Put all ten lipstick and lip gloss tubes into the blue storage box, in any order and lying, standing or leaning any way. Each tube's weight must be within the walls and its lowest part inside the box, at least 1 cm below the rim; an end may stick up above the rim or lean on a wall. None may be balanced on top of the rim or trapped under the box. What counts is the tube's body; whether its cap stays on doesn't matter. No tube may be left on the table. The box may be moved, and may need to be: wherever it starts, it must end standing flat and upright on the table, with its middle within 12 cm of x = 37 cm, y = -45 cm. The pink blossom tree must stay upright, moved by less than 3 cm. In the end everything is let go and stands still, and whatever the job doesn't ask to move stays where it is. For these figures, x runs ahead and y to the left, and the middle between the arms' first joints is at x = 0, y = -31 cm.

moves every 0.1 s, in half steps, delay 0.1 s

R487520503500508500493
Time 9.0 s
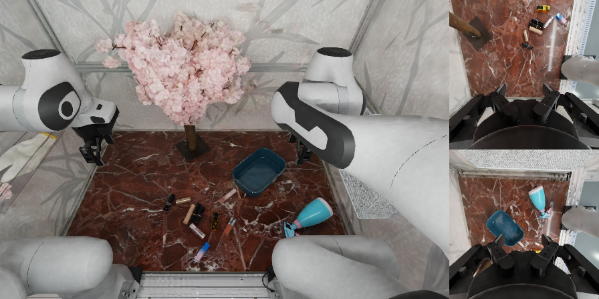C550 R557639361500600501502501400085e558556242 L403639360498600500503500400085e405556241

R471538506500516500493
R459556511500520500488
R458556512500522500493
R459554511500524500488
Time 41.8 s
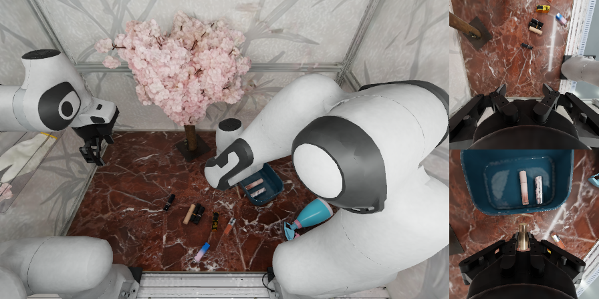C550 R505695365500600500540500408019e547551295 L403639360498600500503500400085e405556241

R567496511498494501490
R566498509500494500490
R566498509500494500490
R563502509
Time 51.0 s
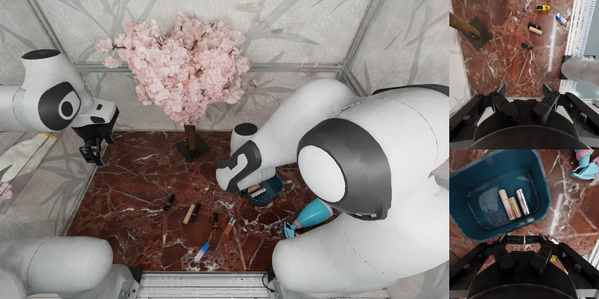C550 R518697364500600500516500401071e549550293 L403639360498600500503500400085e405556241

R563502531500482500490
R561504532500482500490
R558512534500482500490
R557516533500482500490
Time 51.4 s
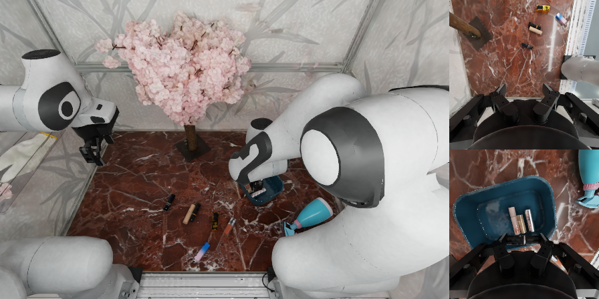C550 R530698371500600500529500404071e552551297 L403639360498600500503500400085e405556241

R557520533500482500490
R559520532500482500490
R550520528500484500490
R542518525500486500490
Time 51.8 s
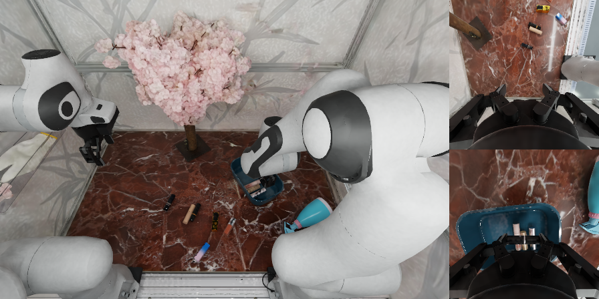C550 R541702376500600500539500408071e555552303 L403639360498600500503500400085e405556241

R532514520500488500490
R518506511500494500490
R510512505500496500490
R505518503
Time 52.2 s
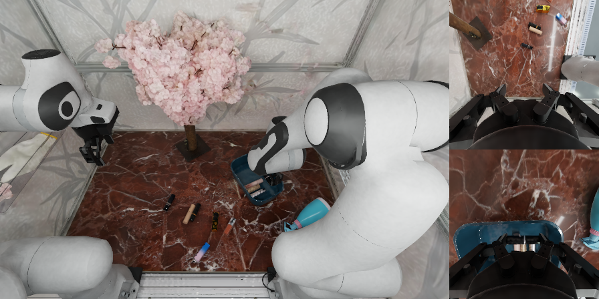C550 R546705379500600500545500411071e558554309 L403639360498600500503500400085e405556241

R507522505501496502490
R508516506
R504510505500496500490
R505510503
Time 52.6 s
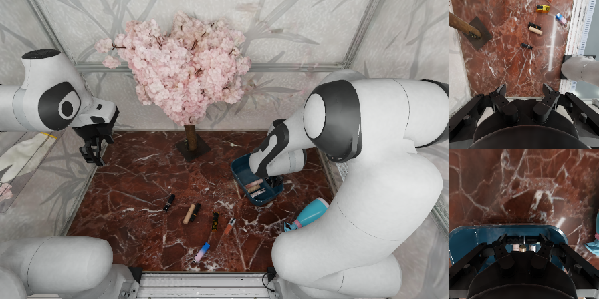C550 R547708380500600500547500412071e559556312 L403639360498600500503500400085e405556241

R504514505
R504510505500498500490
R501506502502498499514
R501500502503500500510
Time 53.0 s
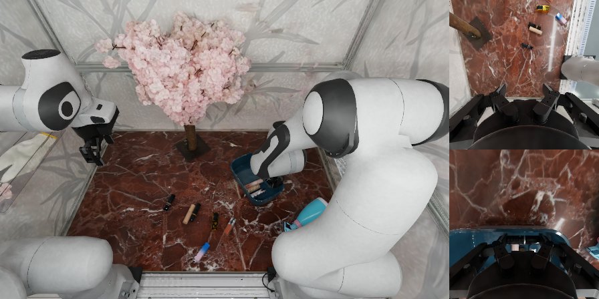C550 R548711380500600500549500413071e559557315 L403639360498600500503500400085e405556241

R500500500501500502510
hold
hold
hold
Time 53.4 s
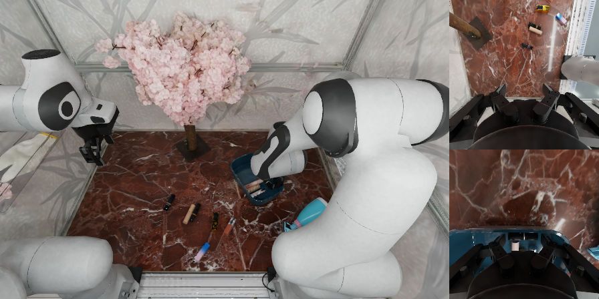C550 R548711380500600500549500413082e559556313 L403639360498600500503500400085e405556241

R489466496500496500500
R479436491500492500500
R461434478499488498500
R447460469499486498500
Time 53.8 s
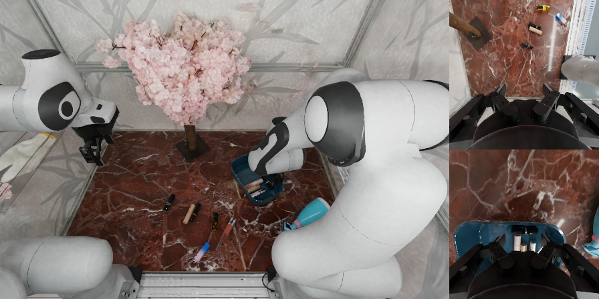C550 R545703380500600501552500415082e558554308 L403639360498600500503500400085e405556241

R439486468498486501500
R441484471501486502500
R443478473500486500500
R441480468500486500500
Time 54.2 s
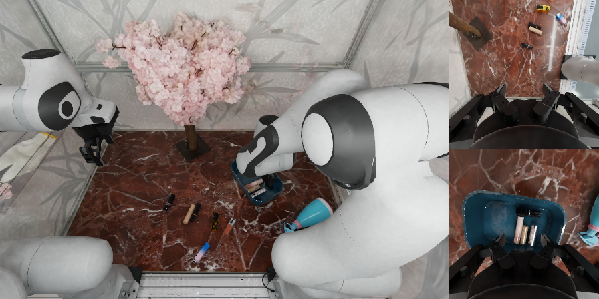C550 R533699374500600500561500421082e553551300 L403639360498600500503500400085e405556241

R440486470500486500493
R443490470500486500493
R441496468499486498491
R438498471500486500495
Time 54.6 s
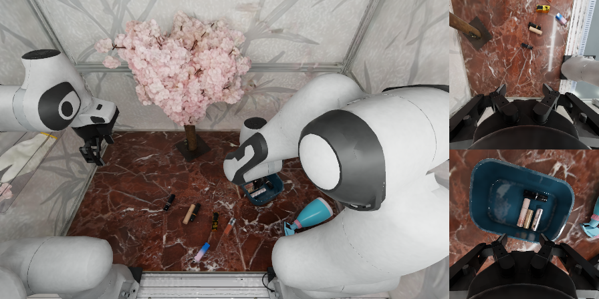C550 R521696368500600500570500428074e550550294 L403639360498600500503500400085e405556241

R438500471500486500491
R440504473500488500495
R440508473500488500491
R440512475500486500495
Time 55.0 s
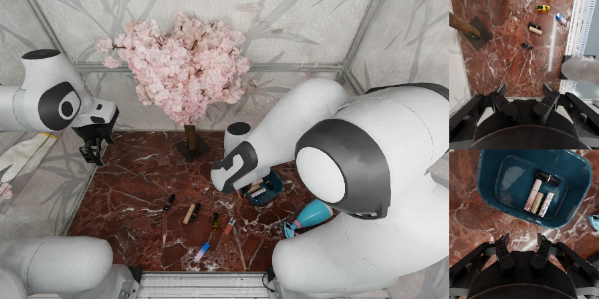C550 R507697361500600500577500437063e547550294 L403639360498600500503500400085e405556241

R441512474500486500492
R440512475500486500500
R438512474500486500493
R438512474500486500500
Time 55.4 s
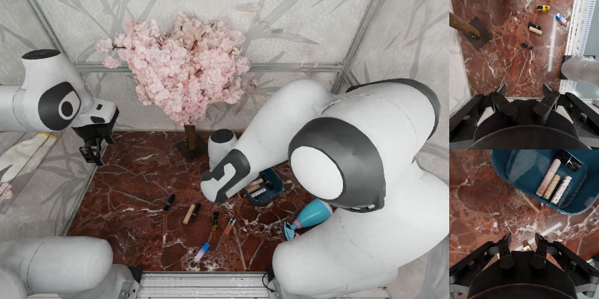C550 R494699356500600500584500446055e545552298 L403639360498600500503500400085e405556241

R441512474502486499500
R441510474503486500500
R438512474501486502500
R438512474500486500500
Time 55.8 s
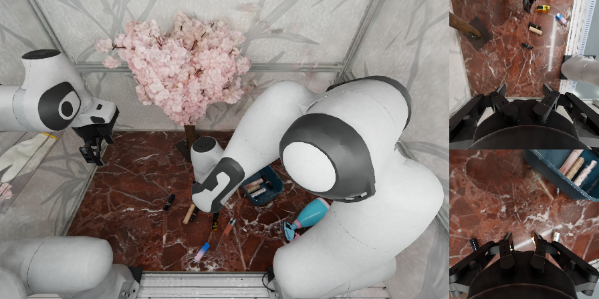C550 R482702350499600500589501455052e542554302 L403639360498600500503500400085e405556241

R466508487499494498500
R471506488499494498500
R472506489502492499500
R462508483500490500500
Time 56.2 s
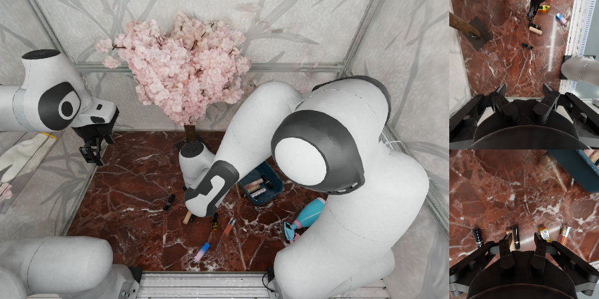C550 R474703347500600500592500461052e539555305 L403639360498600500503500400085e405556241

R475506490
R487506498
R488508495502498499500
R482510492502496499500
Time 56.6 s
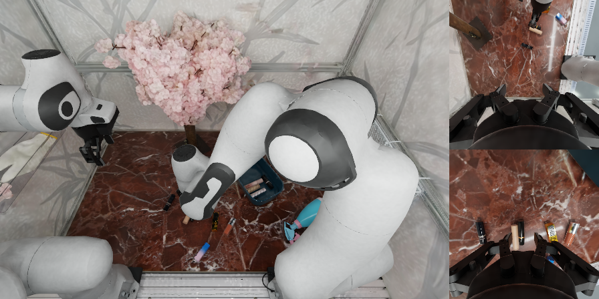C550 R469705345500600500593500464052e537557308 L403639360498600500503500400085e405556241

R485508495
R489508499
R489508496500498500500
R488508495
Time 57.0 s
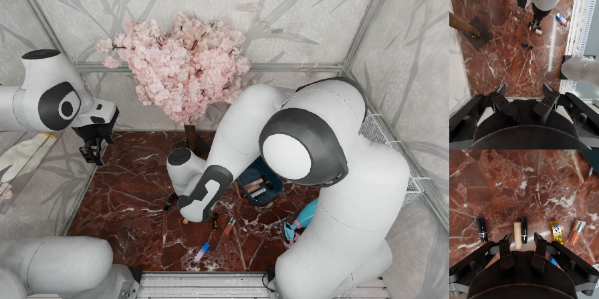C550 R467706344500600500594500465052e535558309 L403639360498600500503500400085e405556241

R489506496500498500500
R494504500
hold
hold
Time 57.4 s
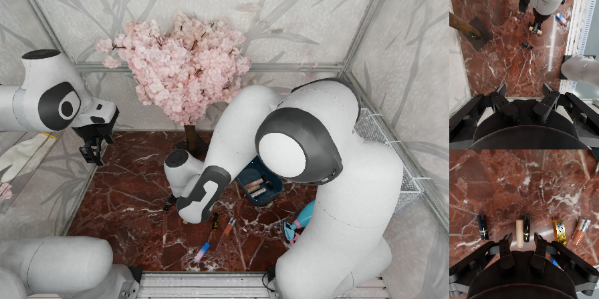C550 R465707343500600500594500466052e534559311 L403639360498600500503500400085e405556241

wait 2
R500512500
R500522500
R497524500
R497520503
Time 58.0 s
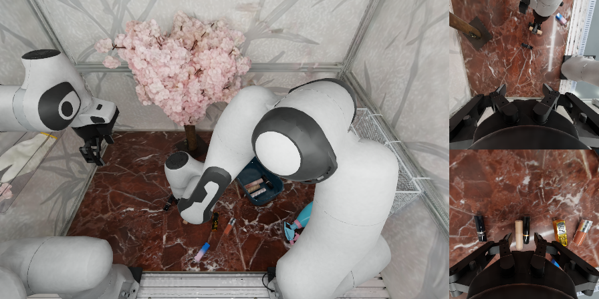C550 R465711343500600500594499466052e533560313 L403639360498600500503500400085e405556241

R497514503501498502500
R499516498
R499518498
R501516502
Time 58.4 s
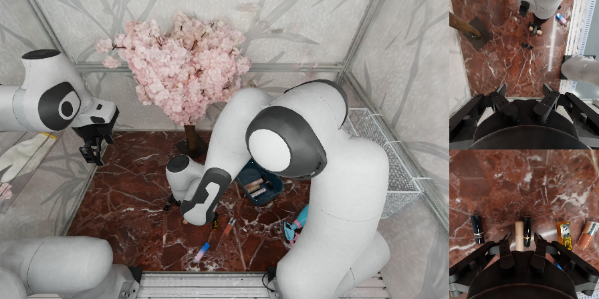C550 R465713343500600500594500467052e531562315 L403639360498600500503500400085e405556241

R498512501
R498508501500500500460
R497504500500500500460
R498502501500500500460
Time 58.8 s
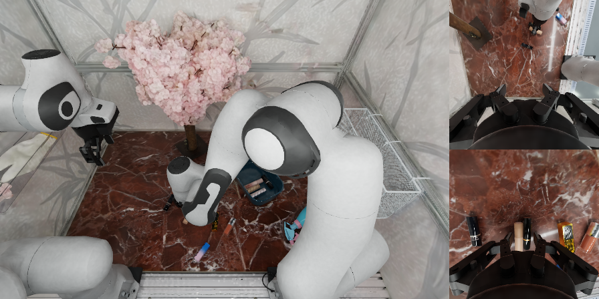C550 R465715343500600500594500467039e530563316 L403639360498600500503500400085e405556241

R500502500500500500461
R500502500500500500464
R500502500500500500464
R504464502500502500464
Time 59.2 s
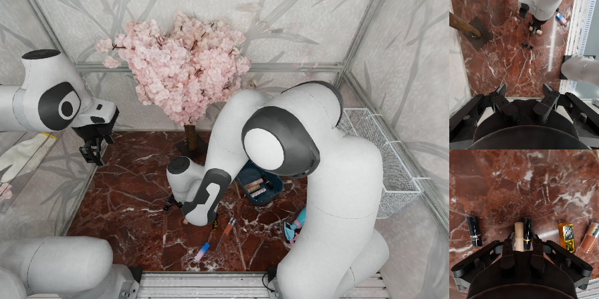C550 R465715343500600500594500467036e531563315 L403639360498600500503500400085e405556241

R508426506500506500490
R527420519500510500490
R543448526499512498490
R553482531497512500490
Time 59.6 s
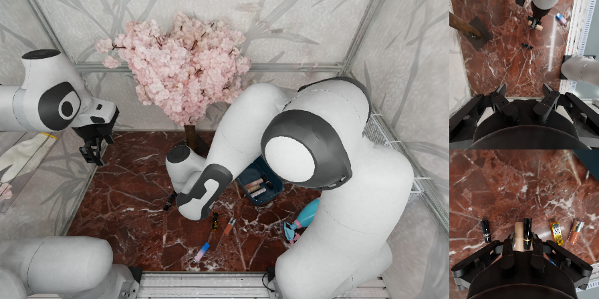C550 R468703346500600501592500462036e536557307 L403639360498600500503500400085e405556241

R554484538498514501490
R550476537501514502490
R549476532500512500490
R550480534499512498490
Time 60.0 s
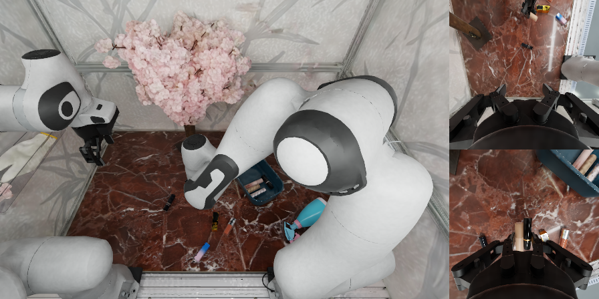C550 R478700354500600501588501452036e541554304 L403639360498600500503500400085e405556241

R552478537500514500490
R552478537500514500490
R551478535500514500490
R550480537500512500490
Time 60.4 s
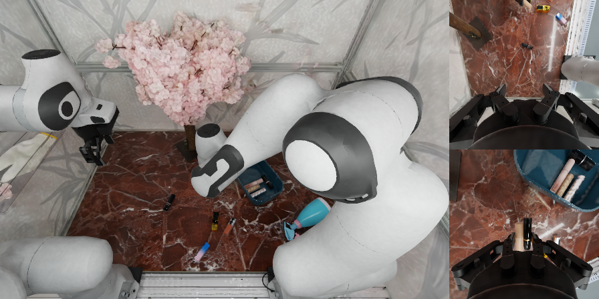C550 R489696362500600501582500443036e544552300 L403639360498600500503500400085e405556241

R551480538500512500490
R552484537498514501490
R551486538497514500490
R549492539500512500490
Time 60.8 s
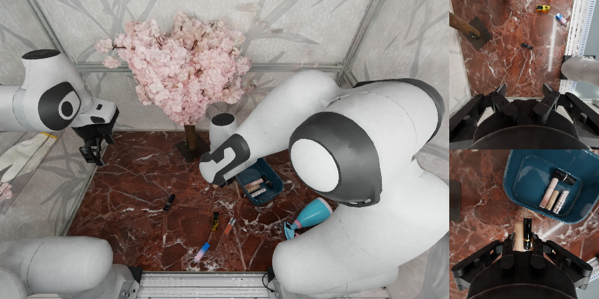C550 R499692370500600500576500435036e547551298 L403639360498600500503500400085e405556241

R552496540500512500490
R552500540500514500490
R551500541500514500490
R549498542500512500490
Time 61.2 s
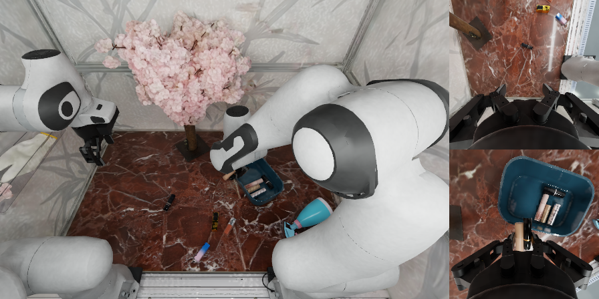C550 R511692379500600501568501427036e549552301 L403639360498600500503500400085e405556241

R551500538500514500490
R551508538500514500490
R548514538499514498490
R533536530500512500490
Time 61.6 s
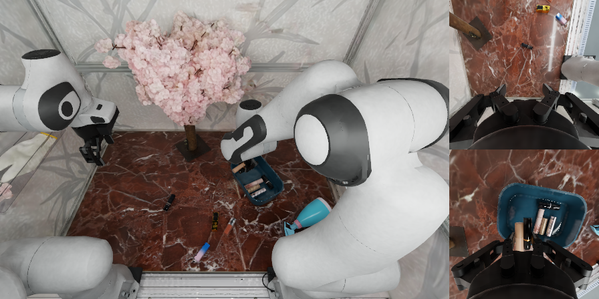C550 R521693386500600500561500421036e552553305 L403639360498600500503500400085e405556241

R520554520500512500490
R506564508500512500490
R505552506500512500490
R504534507501510502490
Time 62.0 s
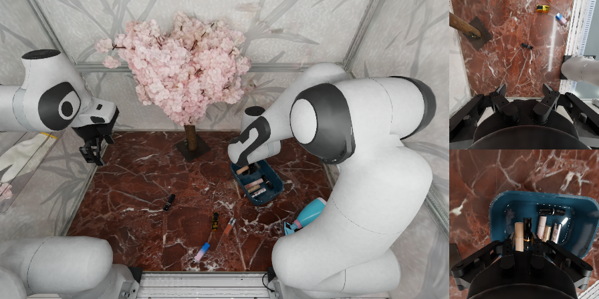C550 R525703389500600500553500415036e553557315 L403639360498600500503500400085e405556241

R503516503
R498516501
R498516501
R500520503502502499490
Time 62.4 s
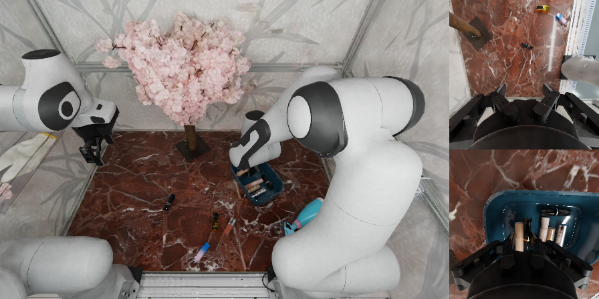C550 R525708390500600500550500414036e553560320 L403639360498600500503500400085e405556241

R501518502
R498514501
R498512501
R500514503500502500490
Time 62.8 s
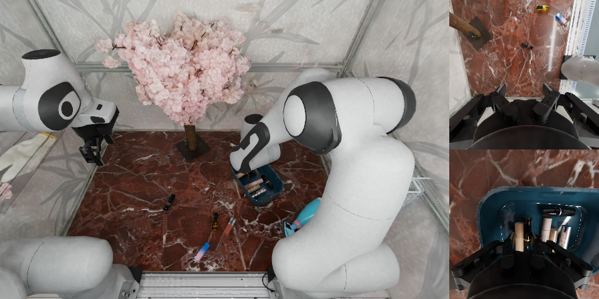C550 R525712390500600500550500413036e553562322 L403639360498600500503500400085e405556241

R500510503
R498506501500500500514
R498502501500500500511
R501500502500500500511
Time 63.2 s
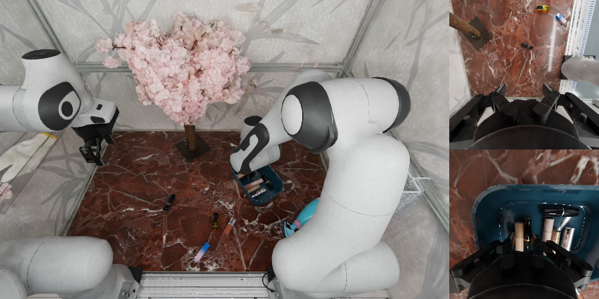C550 R525714390500600500549500413042e552563324 L403639360498600500503500400085e405556241

R501498502500500500505
R500498500
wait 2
R492462497500496500500
R484426493500492500500
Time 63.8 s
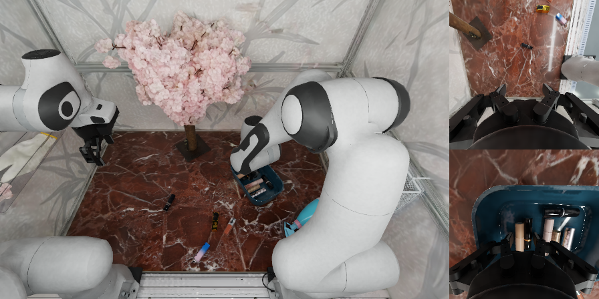C550 R525713390500600500550500413047e552561321 L403639360498600500503500400085e405556241

R471416485500488500500
R463438479498486501500
R454468476498486501500
R452470478498488501500
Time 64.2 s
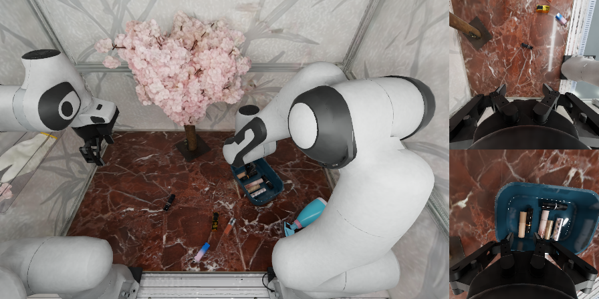C550 R517699387500600500558500419047e551556311 L403639360498600500503500400085e405556241

R445474476500488500500
R440488473500486500500
R440502473500486500500
R441504474500488500500
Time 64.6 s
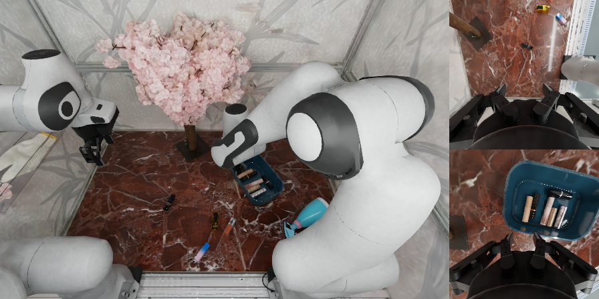C550 R505695382500600500566500425047e548555308 L403639360498600500503500400085e405556241

R441506477500488500495
R439508478500488500495
R441510477500488500494
R439508478500486500500
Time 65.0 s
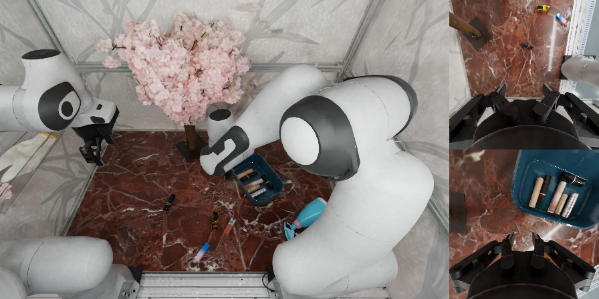C550 R495697378500600500572500431042e546555309 L403639360498600500503500400085e405556241

R439508478500486500500
R438510477500488500500
R441512477500488500500
R441510477500488500500
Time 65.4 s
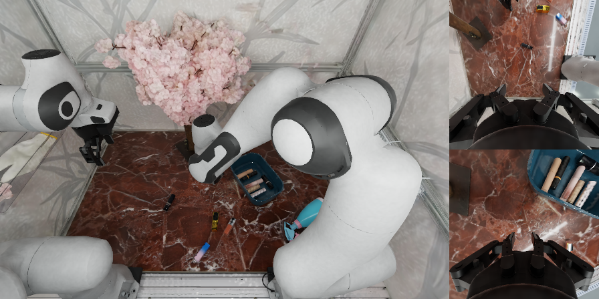C550 R482698373500600500579500439040e542557311 L403639360498600500503500400085e405556241

R439510478500488500494
R439508478500486500494
R440510475500486500495
R441510477500488500500
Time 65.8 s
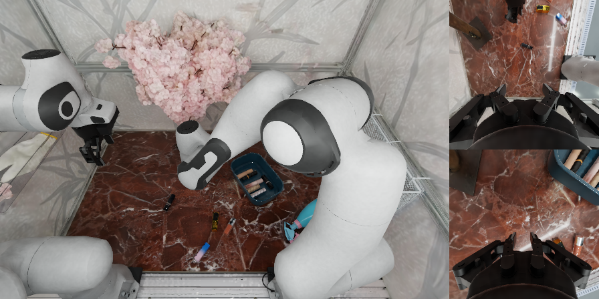C550 R470700368500600501585500447034e538560314 L403639360498600500503500400085e405556241

R442510478500488500500
R439510478499488498500
R438508477499488498500
R438508477500486500500
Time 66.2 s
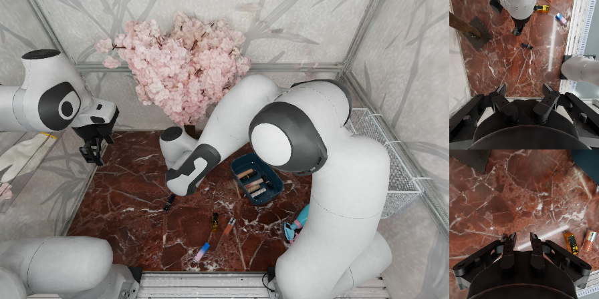C550 R457702362500600500590500455033e533563317 L403639360498600500503500400085e405556241

R464506489500492500500
R472506489500494500500
R469506492500494500500
R459506485500492500500
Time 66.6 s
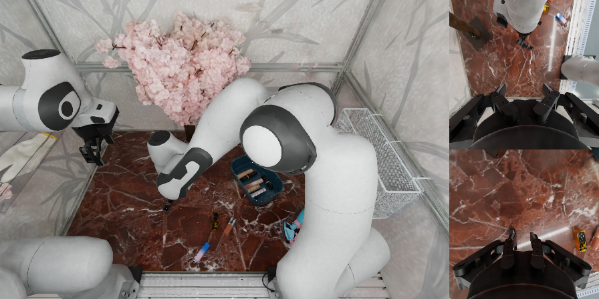C550 R448703359500600501593500462033e529566319 L403639360498600500503500400085e405556241

R474506488
R486504496500498500500
R487508498
R482510494500496500500
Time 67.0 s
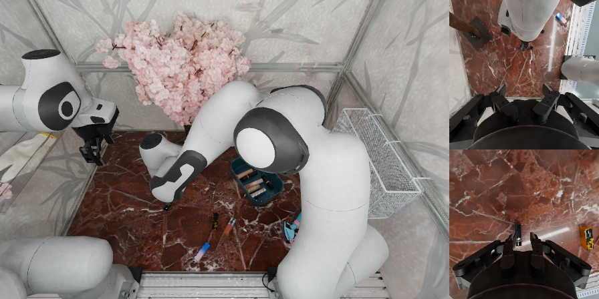C550 R444704357500600500594500465033e526567320 L403639360498600500503500400085e405556241

R482510494
R487506498
R487506498500498500500
R486506496
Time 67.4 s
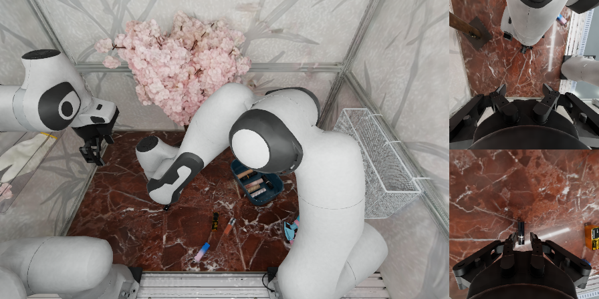C550 R441706356500600500594500466033e524569321 L403639360498600500503500400085e405556241

R489506496
R494502500
hold
hold
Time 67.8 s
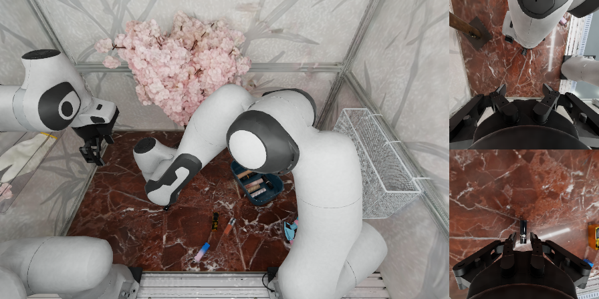C550 R440707356500600500594500467033e523570321 L403639360498600500503500400085e405556241

hold
R500514500
R501526502
R500526503
R497518503
R497510503
